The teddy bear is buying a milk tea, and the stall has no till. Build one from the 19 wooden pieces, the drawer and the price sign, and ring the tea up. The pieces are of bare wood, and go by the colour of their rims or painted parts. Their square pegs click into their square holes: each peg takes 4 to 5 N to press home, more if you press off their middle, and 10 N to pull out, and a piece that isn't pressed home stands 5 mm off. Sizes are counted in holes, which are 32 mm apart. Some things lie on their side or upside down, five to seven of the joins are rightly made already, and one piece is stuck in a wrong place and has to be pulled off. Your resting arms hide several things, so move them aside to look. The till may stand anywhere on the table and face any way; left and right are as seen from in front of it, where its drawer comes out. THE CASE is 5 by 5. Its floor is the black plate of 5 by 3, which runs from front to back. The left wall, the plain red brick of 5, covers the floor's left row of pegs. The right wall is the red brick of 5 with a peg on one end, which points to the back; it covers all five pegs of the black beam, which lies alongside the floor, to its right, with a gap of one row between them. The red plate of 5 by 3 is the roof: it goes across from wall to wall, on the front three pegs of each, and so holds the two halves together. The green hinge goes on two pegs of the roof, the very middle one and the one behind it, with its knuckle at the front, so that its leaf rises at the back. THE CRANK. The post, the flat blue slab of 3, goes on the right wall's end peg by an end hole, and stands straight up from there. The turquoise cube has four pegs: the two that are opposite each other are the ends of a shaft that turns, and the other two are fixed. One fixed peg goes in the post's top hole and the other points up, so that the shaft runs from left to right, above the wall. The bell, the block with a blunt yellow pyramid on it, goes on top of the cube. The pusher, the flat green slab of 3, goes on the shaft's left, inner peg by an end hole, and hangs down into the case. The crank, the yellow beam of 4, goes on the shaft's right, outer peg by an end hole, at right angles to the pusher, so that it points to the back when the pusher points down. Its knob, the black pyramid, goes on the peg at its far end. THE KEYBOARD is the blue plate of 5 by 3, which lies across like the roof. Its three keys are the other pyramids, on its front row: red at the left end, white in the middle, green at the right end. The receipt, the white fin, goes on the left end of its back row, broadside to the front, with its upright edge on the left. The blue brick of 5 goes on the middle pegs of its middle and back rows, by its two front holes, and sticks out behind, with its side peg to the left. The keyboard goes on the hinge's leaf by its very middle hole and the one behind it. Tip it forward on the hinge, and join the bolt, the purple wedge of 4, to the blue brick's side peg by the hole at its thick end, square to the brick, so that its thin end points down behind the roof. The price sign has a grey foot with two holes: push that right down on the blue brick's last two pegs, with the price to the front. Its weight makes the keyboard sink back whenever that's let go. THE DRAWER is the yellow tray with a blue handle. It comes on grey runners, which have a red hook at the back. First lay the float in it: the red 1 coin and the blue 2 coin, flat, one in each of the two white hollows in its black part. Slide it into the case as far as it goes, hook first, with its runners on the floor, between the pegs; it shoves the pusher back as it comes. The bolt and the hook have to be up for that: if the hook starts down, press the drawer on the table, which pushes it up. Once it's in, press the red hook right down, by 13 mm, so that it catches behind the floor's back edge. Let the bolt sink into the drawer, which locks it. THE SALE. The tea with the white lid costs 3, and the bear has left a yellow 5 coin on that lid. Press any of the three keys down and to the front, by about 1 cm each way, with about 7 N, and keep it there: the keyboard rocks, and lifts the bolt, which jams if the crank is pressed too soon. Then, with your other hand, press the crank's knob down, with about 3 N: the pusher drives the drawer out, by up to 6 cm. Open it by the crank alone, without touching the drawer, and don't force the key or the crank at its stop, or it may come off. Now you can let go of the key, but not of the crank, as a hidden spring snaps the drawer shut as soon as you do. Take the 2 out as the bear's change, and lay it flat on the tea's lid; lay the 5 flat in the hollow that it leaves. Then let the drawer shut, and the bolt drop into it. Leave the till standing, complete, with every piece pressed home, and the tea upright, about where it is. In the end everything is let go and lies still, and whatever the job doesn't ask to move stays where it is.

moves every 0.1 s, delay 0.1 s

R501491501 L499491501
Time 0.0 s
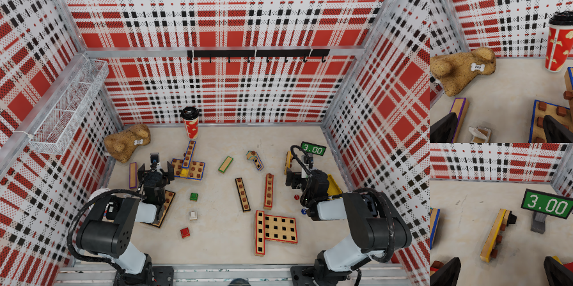C550 R593697382503537593600495499093 L439687382476521595597513521092

R502482501499500500500 L499482501499500500500
R505478503495501500500 L499480504494501500500
R508474506492501500500 L499478508491502500500
R510482502487502500500 L498488507485502500500
